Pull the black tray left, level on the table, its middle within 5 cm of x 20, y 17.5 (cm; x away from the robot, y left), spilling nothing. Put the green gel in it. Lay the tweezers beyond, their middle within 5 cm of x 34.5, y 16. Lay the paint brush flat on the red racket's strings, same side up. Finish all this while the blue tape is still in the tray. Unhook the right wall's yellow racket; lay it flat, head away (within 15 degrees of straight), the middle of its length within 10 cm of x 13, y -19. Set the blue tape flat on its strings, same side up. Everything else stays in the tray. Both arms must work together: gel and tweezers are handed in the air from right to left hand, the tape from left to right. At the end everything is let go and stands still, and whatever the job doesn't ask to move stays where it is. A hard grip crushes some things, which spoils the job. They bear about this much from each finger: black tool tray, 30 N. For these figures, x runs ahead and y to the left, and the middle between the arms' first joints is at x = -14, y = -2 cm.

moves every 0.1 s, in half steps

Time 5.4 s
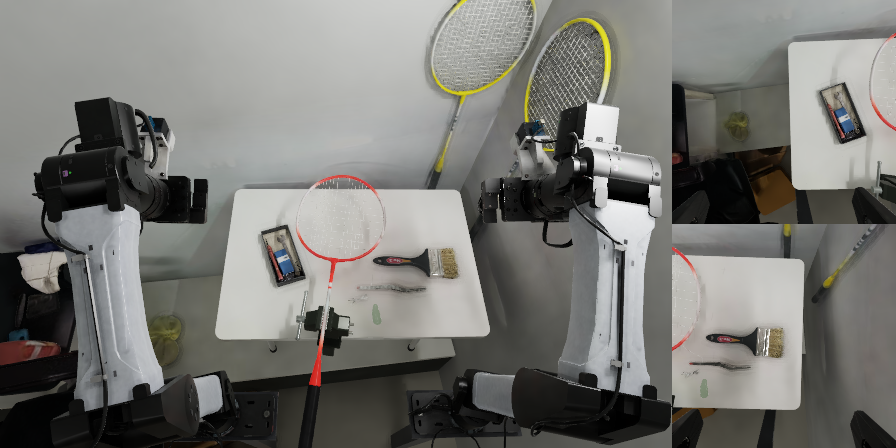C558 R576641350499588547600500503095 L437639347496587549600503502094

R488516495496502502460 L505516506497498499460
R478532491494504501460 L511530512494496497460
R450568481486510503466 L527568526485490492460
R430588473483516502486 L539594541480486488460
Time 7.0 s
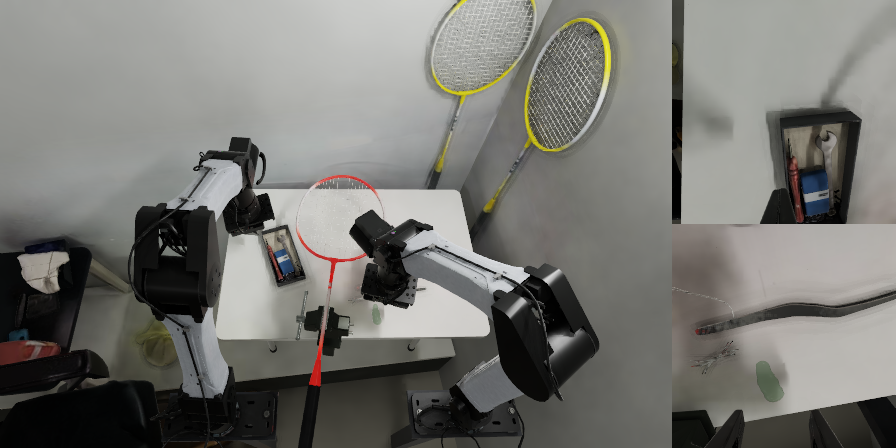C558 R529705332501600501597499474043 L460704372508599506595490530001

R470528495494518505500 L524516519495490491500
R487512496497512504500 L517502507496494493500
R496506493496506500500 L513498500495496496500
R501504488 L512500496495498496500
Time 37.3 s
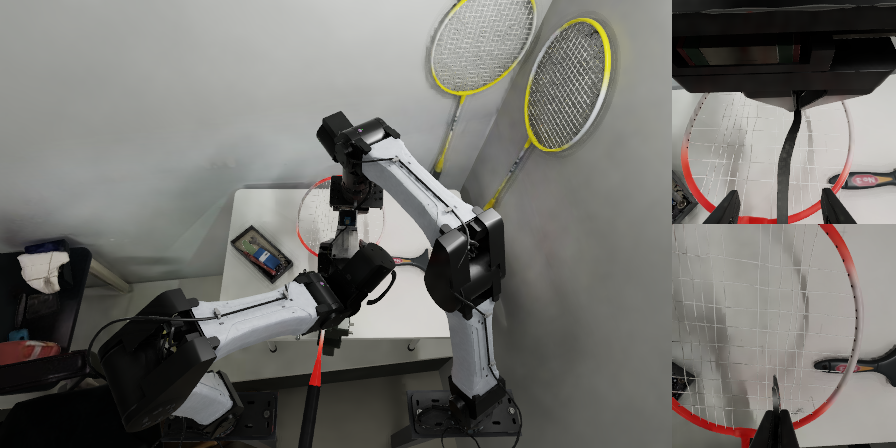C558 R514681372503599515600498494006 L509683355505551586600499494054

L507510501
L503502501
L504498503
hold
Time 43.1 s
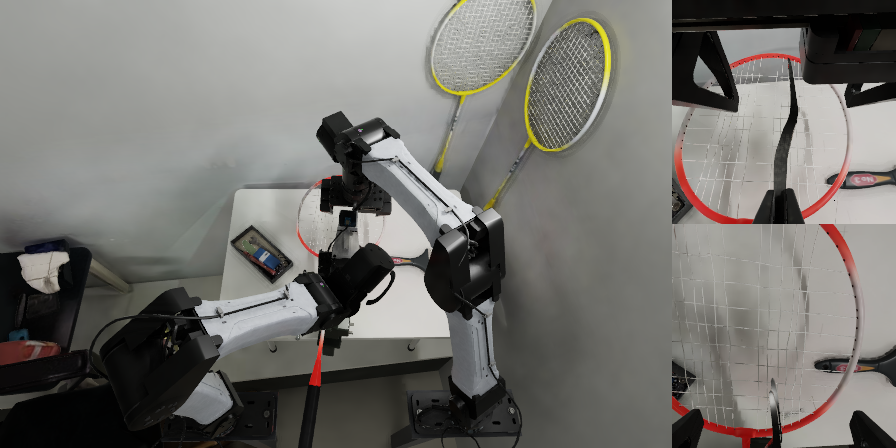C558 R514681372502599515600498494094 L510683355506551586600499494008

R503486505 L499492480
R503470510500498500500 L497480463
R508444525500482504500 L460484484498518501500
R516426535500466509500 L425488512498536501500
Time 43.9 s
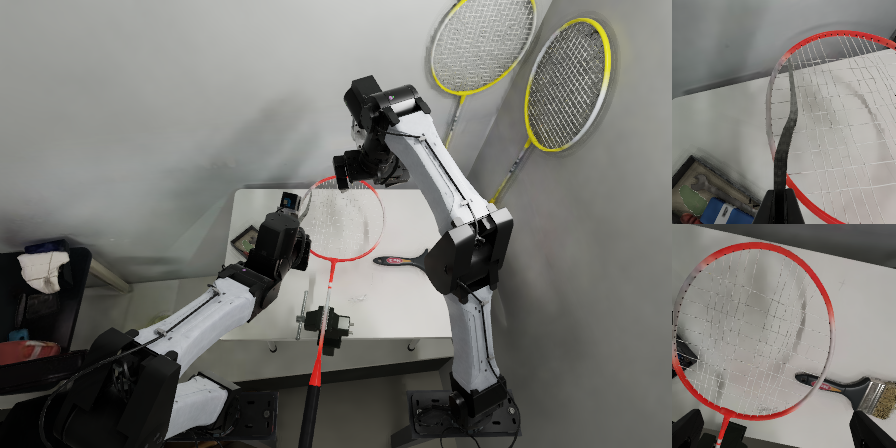C558 R519670381490598514597506524094 L479689365518561577597503475008

R537514497493424508500 L455496582507588496500
R541520492497422506500 L454486589509584495500
R553532480496424502500 L451474597513582495500
R560528473501426502500 L445478594513578495500
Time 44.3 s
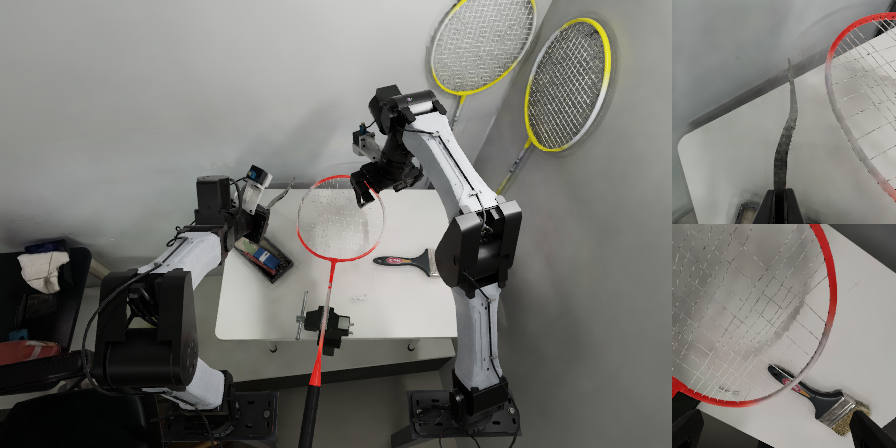C558 R528679379487599501583510554094 L463691383538563568586503449008

R565518469509428500500 L454500580507584496500
R567510468513430500500 L463520564501590497500
R569514469517432498500 L496540536496598497500
R572524470515434494500 L521552510493602495500
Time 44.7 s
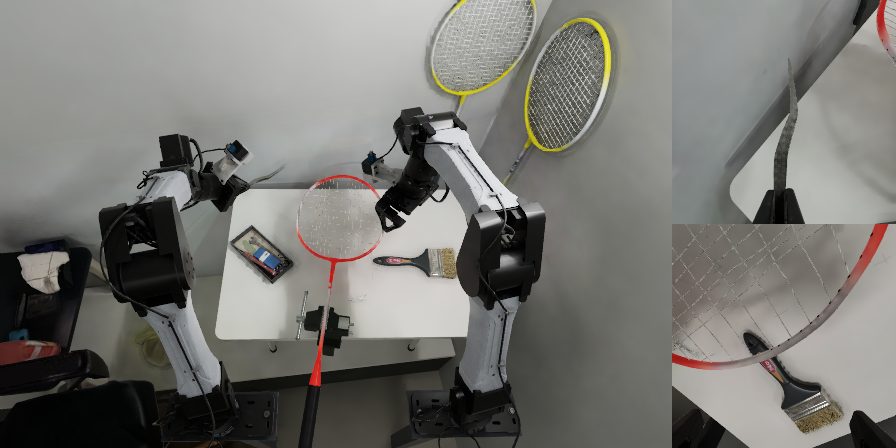C558 R539687371489599495562511578094 L451697401556566550561507421008

R577532471516436492500 L537558481489592492500
R578536473515436490500 L543558469488582490500
R579536475517436489500 L539552457488556486500
R580534477517436489500 L535546459492536484500
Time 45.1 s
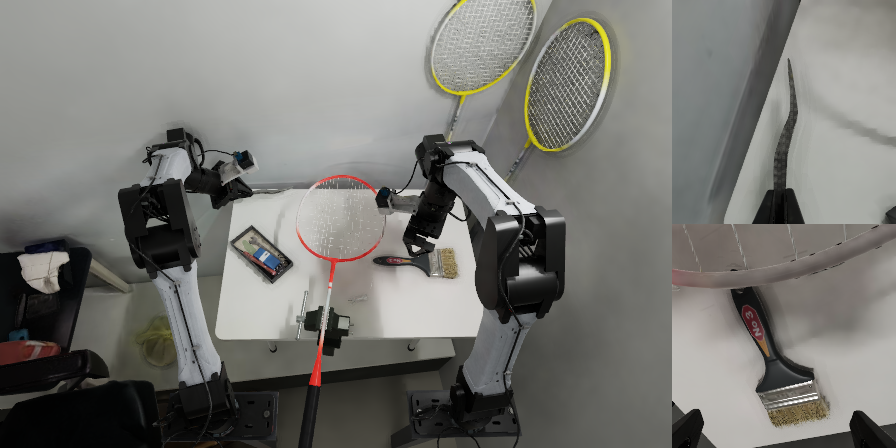C558 R552697364494600493537509592094 L451709402567570525530506405008

R578532477517438489500 L534534462493520481500
R578532480515438490500 L531526477495512482500
R560520489514450493500 L528522484495508482500
R544510498513460495500 L528520484494504483500
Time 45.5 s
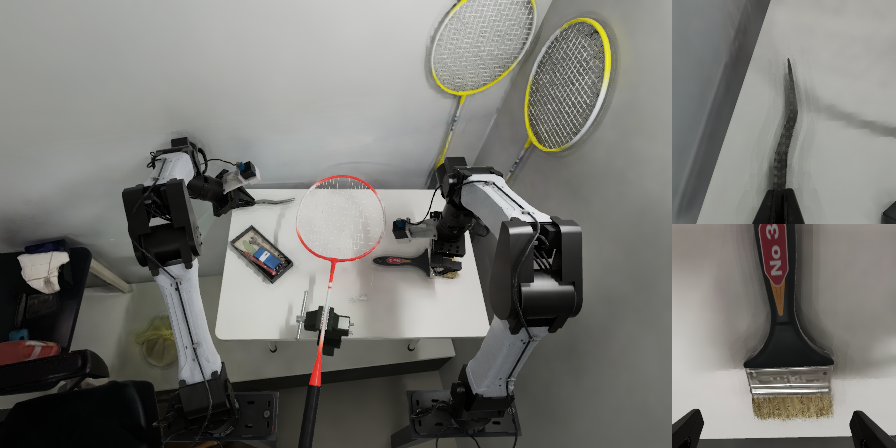C558 R563705358499600494512506599094 L452714400569570520524505403008

R523494506512474496500 L527510486495502482500
R512486505510484497500 L526502489496502484500
R507482505508492498500 L525498492496502484500
R507482501506496499500 L525498492496502484500
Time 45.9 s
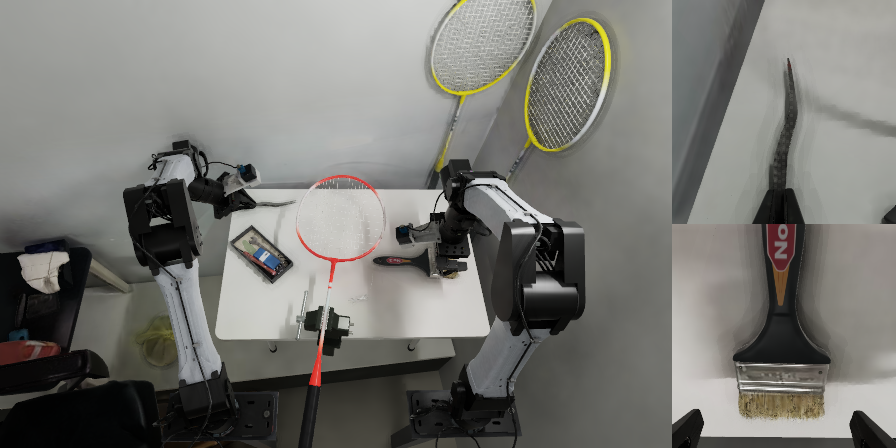C558 R564706359500600498503502600094 L452715399569569520523504403008

R505482497 L523498493496502484500
R504482495 L523498493496502484500
R504484495 L522498491495502487500
R504492495 L519496493496500488500
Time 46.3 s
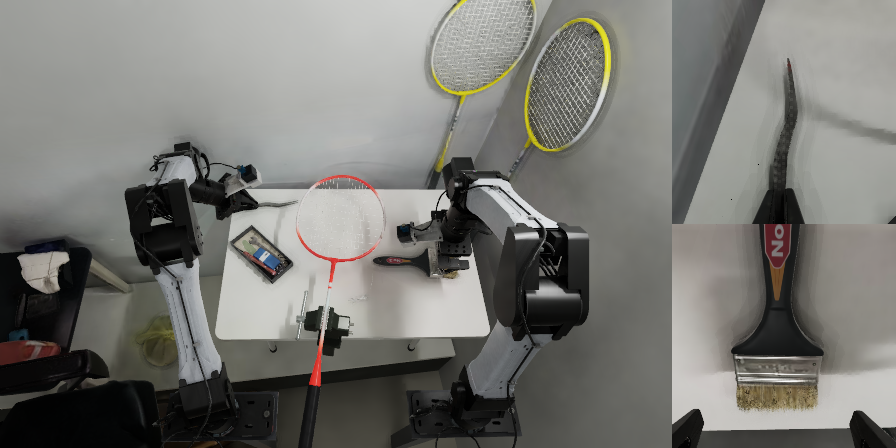C558 R565703360501600501503499600094 L454715399572567519523503403008

R503498494 L512494494496500493500
R501502493 L505496493
R500502496 L500498496
hold
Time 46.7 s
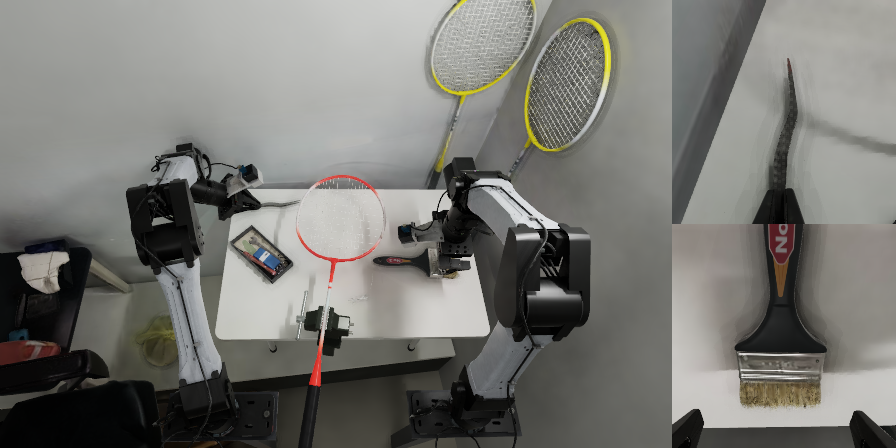C558 R565703359501600500503500600094 L456715399574565518523502403008

hold
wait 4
R500506500
R500512500
R503530501
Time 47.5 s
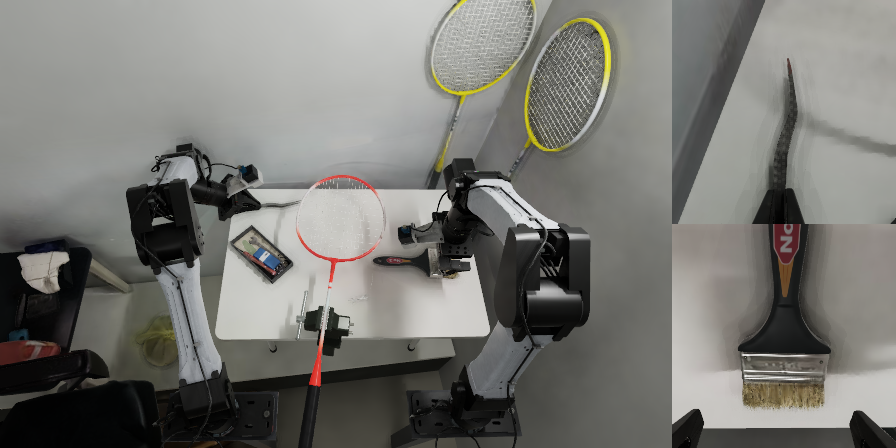C558 R565704358501600499503501600094 L456715398574565518523501403008

R505542504
R505538509
R504538512
R502536512
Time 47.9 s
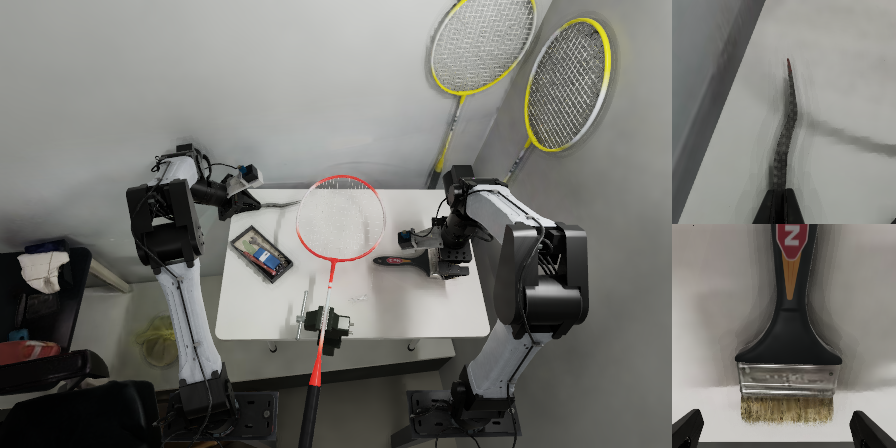C558 R566708358501600499503501600094 L456715398574565518523501403008

R501536511
R501536511
R503532510
R502528508
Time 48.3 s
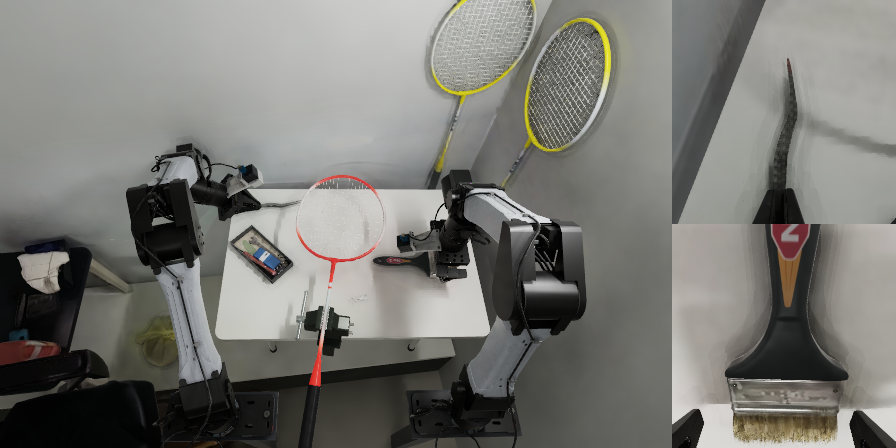C558 R566712358501600499503501600094 L456715398574565518523501403008

R502526508
R502528508
R501528506
R500522504
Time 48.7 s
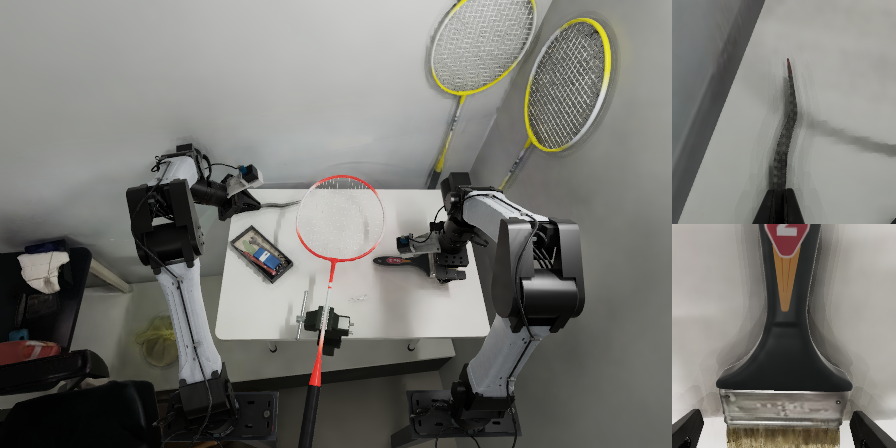C558 R566714358501600500503500600094 L456715398574565518523501403008

R500516504
R501514506
R500514504
R500514504
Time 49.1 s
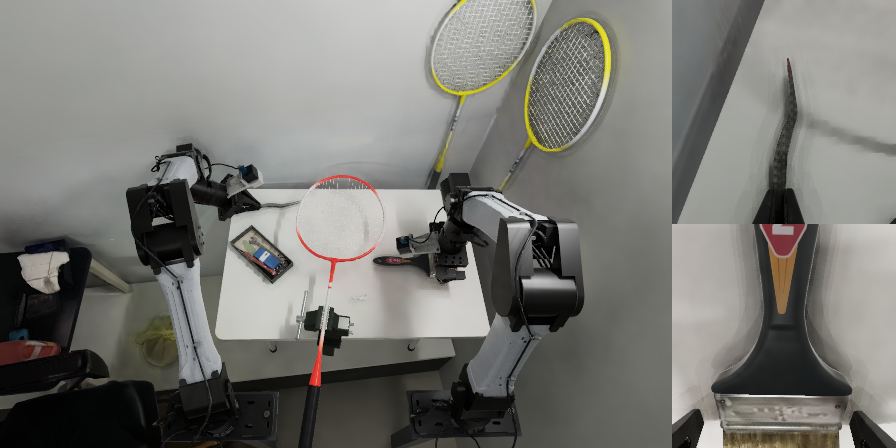C558 R566715359501600500503500600094 L456715398574565518523501403008

R501512502
R501506502
hold
hold
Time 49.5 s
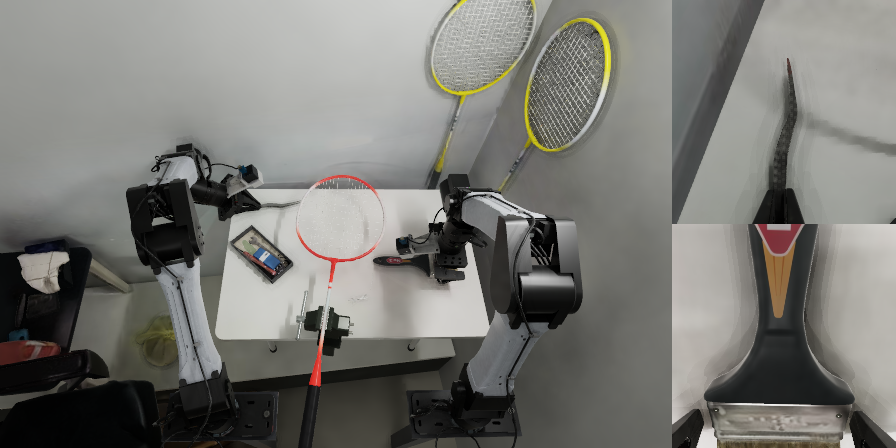C558 R566716359501600500503500600094 L456715398574565518523501403008

hold
hold
R500500500498502501494 L500498500502500499527
R500500500498502501494 L500498500502500499527
R500500500500502500488 L501498502502500499516
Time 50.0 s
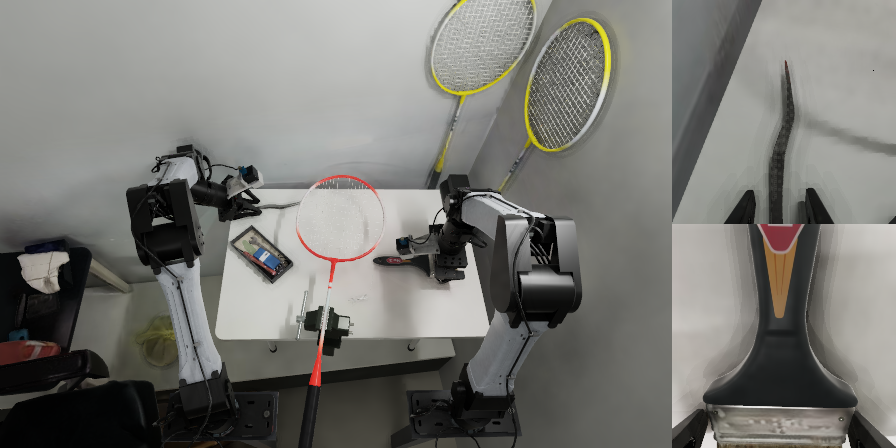C558 R566716359501600499503501600087 L456715398574565517523500403034

R498496501500502500488 L500494504
R498496501500502500488 L500494504
R498496501500500500488 L500494504
R498496501500500500488 L500494504
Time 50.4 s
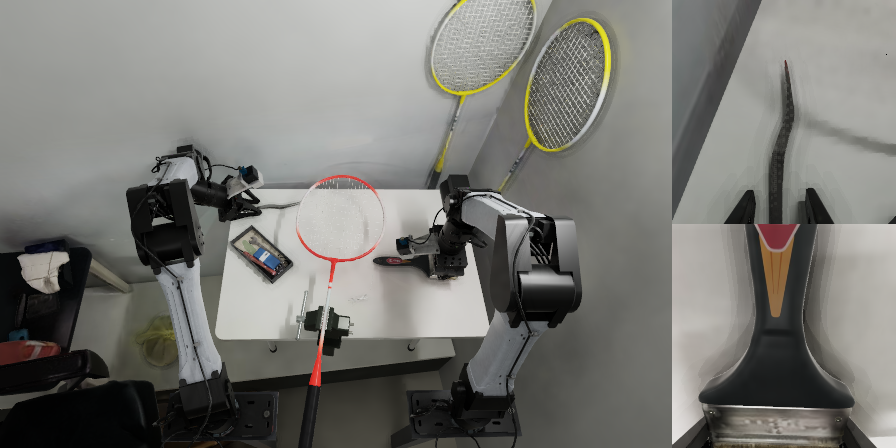C558 R566716359501600499503501600072 L456716398574565517523500403034

R498496501500500500488 L500494504
R498496501500500500494 L500494504
R498496501500500500494 L502496504
R502482504500508500494 L496474502
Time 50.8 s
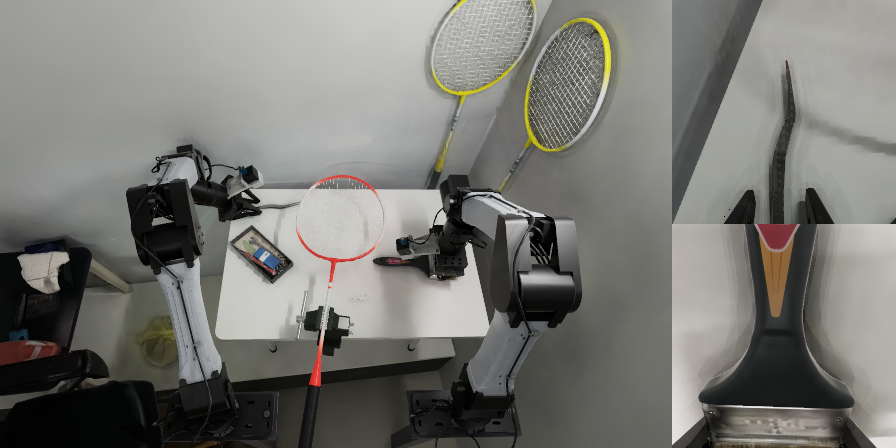C558 R566716359501600498504502600071 L456716398574565518523501403034

R504470507502516499504 L488454499
R510456515502538499500 L487432489490484503500
R515446519501556497500 L488416477479468504500
R518444522501572497500 L492432463463448508500
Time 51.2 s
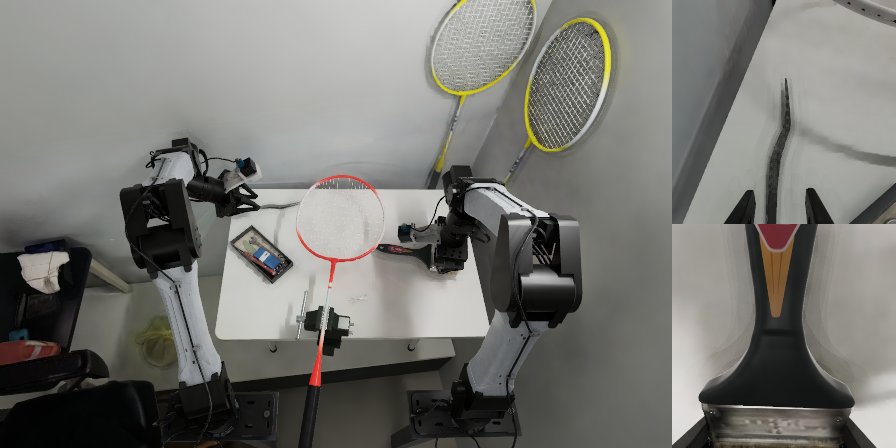C558 R567710362501600499521501598071 L456706396572566520530496405034

R521448519498582496500 L495464460454434510500
R512454510494586497500 L498500461447424514500
R501458506492588497500 L498518465443418516500
R481456503493588499500 L503518471443418516500
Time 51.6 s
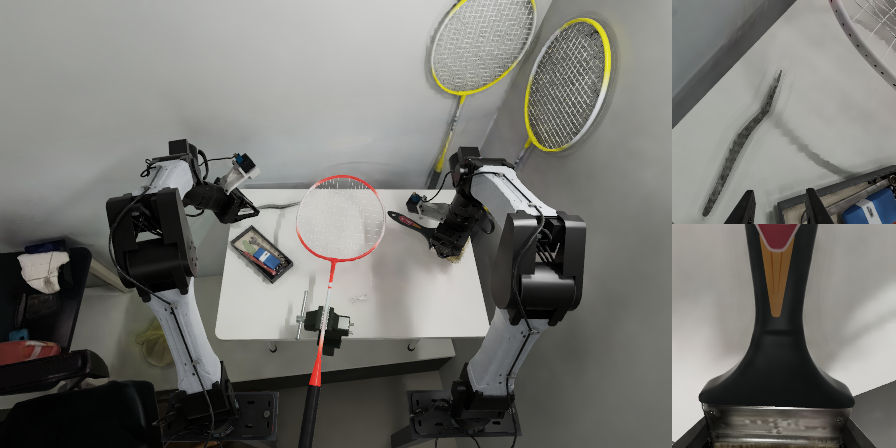C558 R568702365501600498558501581071 L456702386561575525560476424034

R463452499493588499500 L502512474446416517500
R433444496496584500500 L498508474447414519500
R410440495496580502500 L495510469447414519500
R392444491497576504500 L494510467447414519500
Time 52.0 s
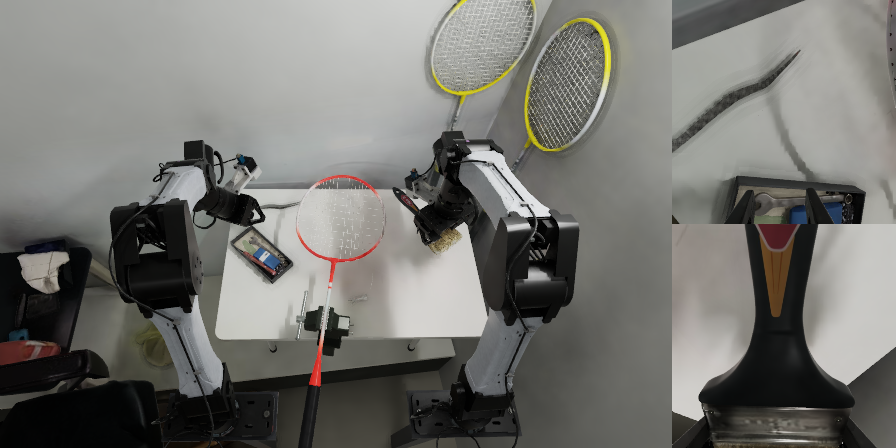C558 R558692366501600497584500554071 L459702381547585523585464460034

R383448491500574504500 L495514460445412520500
R374460491500572504500 L495514455442412519500
R368472494500570504500 L496516448440412520500
R365486496499566503500 L496516444440412520500
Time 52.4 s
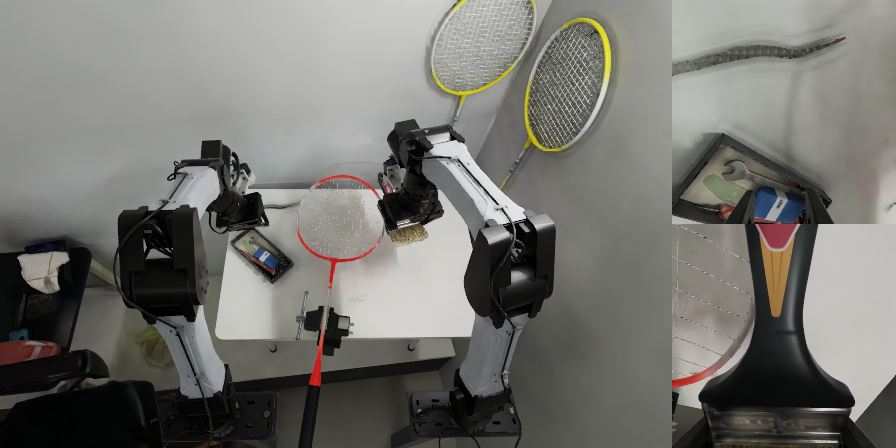C558 R538685365500600498596501527071 L461703375534593515594465505034

R364494498501562502500 L496514444440414520500
R366500502501558502500 L495510446443414520500
R371504504503554501500 L495508451443414520500
R390508505503548501500 L496512453443416520500
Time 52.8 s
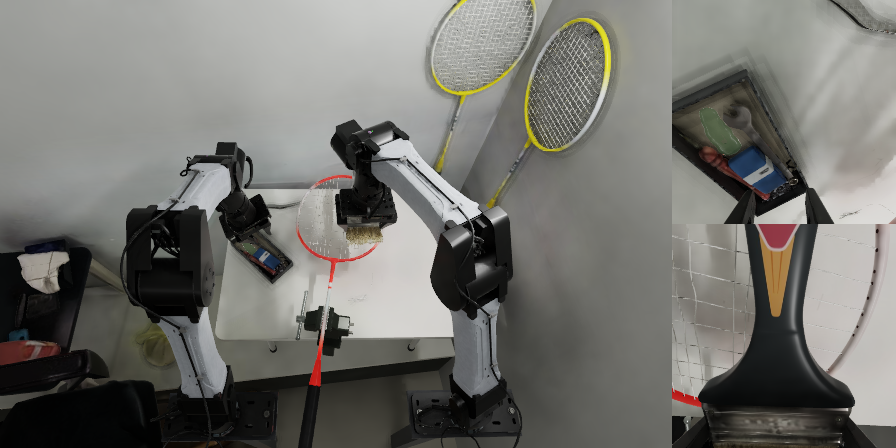C558 R516685365499600499600501504071 L462702368525597502584477549034

R410512504502542499500 L498520449441420521500
R441522503502532499500 L497528454448436518500
R464532505502524499500 L494530458456450516500
R483536506503516501500 L491522469469470514500
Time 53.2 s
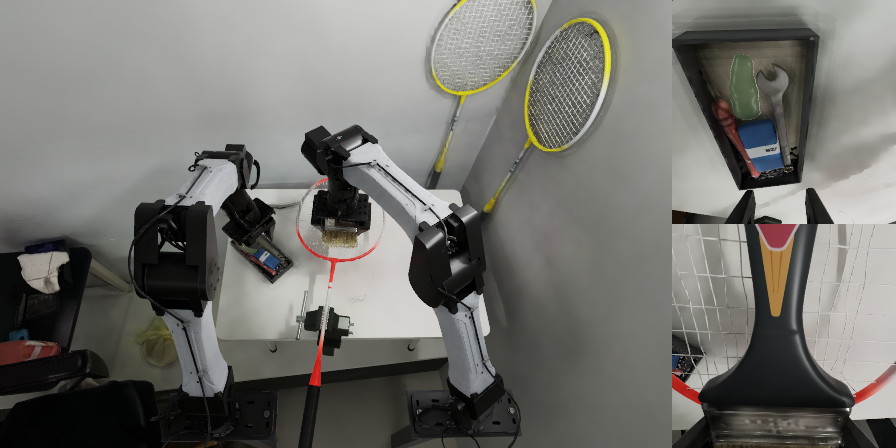C558 R506688364500600497599500489071 L464704363524597490566491575034

R489540510504510500500 L490516480480482513500
R491538509 L489516488486492512500
R489532510 L490518489488496511500
R489522510505500502500 L490518489488500511500
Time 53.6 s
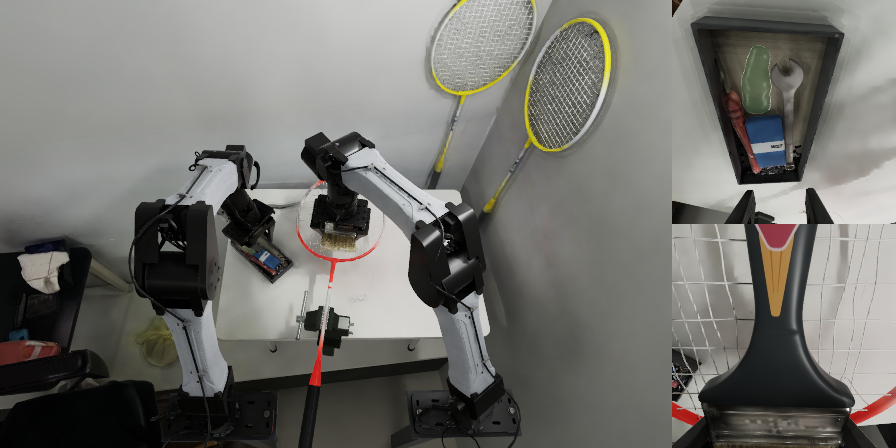C558 R506692364500600497599499485071 L464704362524596488562494579034

R491518509505498502500 L490518489488500511500
R491512509505498502500 L492516488489500510500
R492512506 L493510490494500505500
R492510506 L495502496
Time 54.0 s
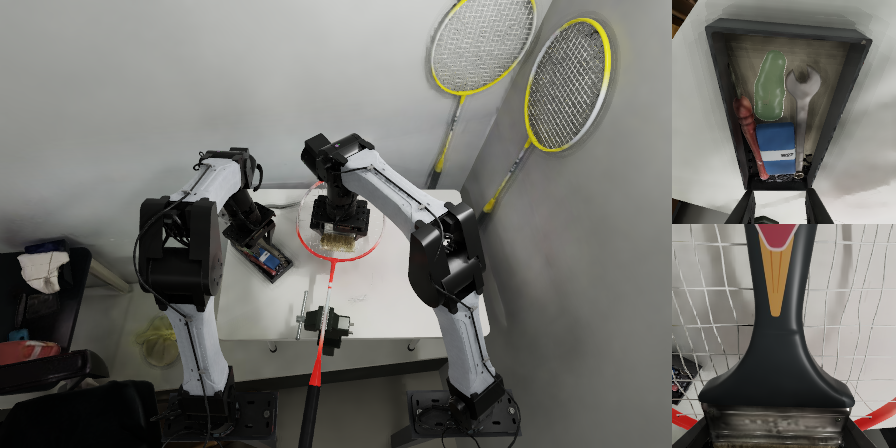C558 R506693365500600498599500485071 L463706361520597484562500579034

R492510506
R494506505
R496504505
hold
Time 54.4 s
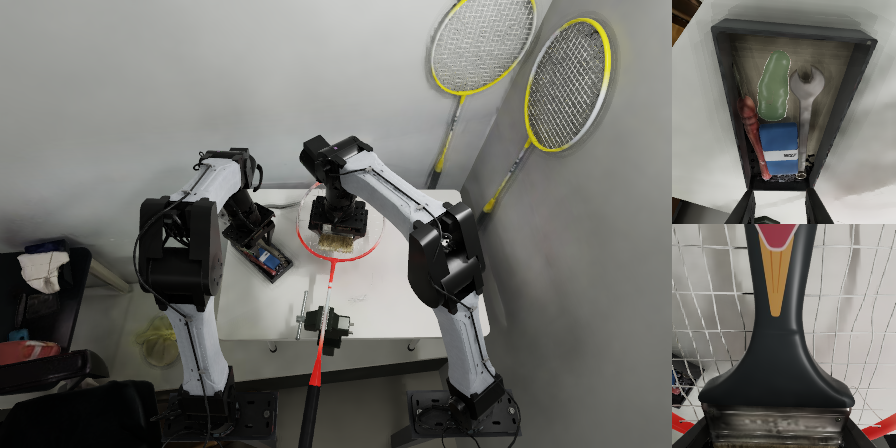C558 R505694365499600499599501486071 L463706361519597484562501579034

hold
hold
hold
hold
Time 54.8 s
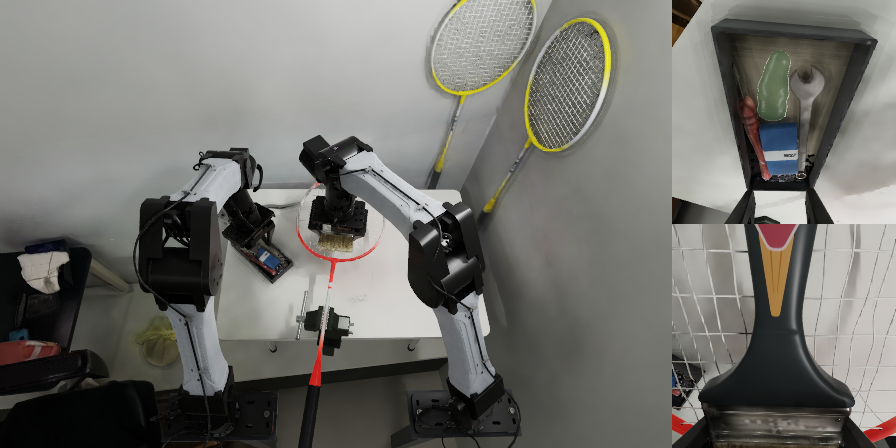C558 R505694365499600499599501486071 L463706361519597484562501579034

hold
R502498499500500500524
R502498499500500500524
R501498497500500500516
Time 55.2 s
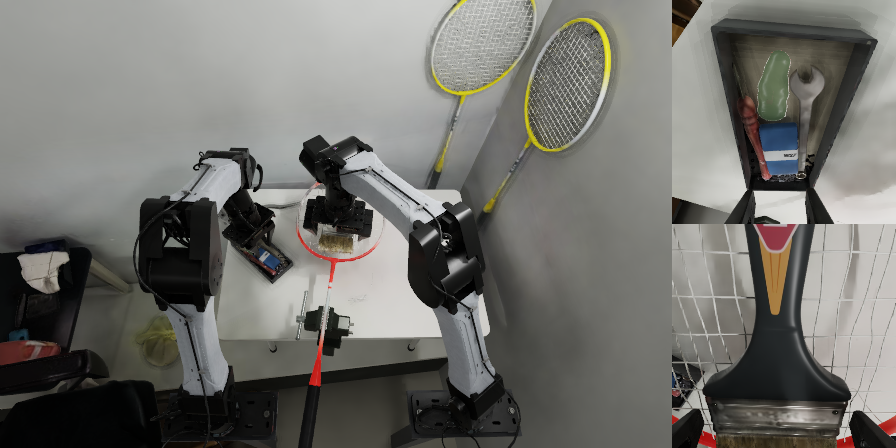C558 R505694365499600500599501486093 L463706361519597484562501579034

R499498498
R499498498
hold
R500476500
R500456500
R520426508508506494500
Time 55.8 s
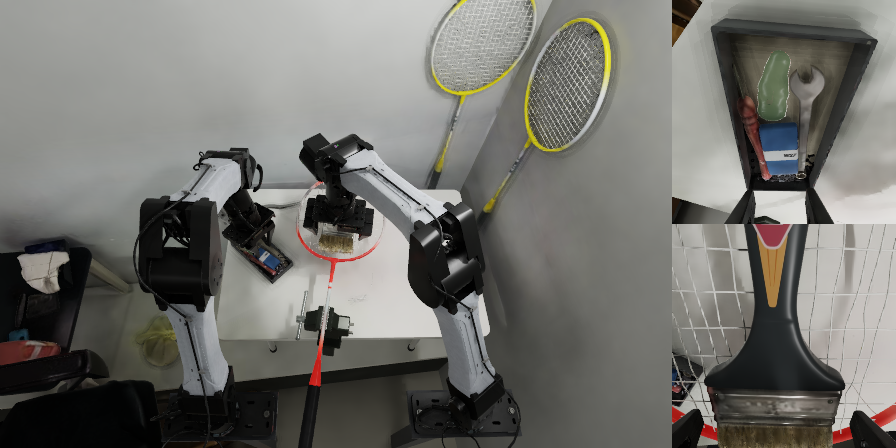C558 R505691365499600500599501486094 L463706361519597484562501579034

R540406516514512488500
R582426523526524476500
R618444532534534466500
R642460539544542459500
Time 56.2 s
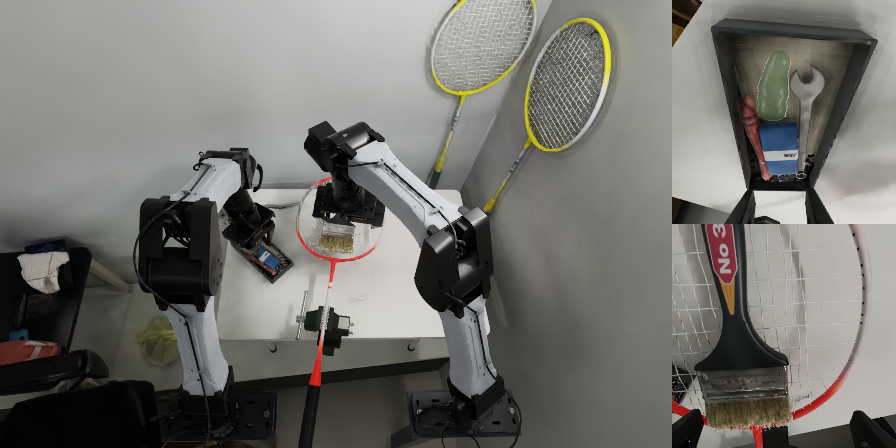C558 R515683368511599510597491478094 L463706361519597484562501579034

R648464556553546459500
R644466565559546458500
R640466570562546459500
R641464571564546458500
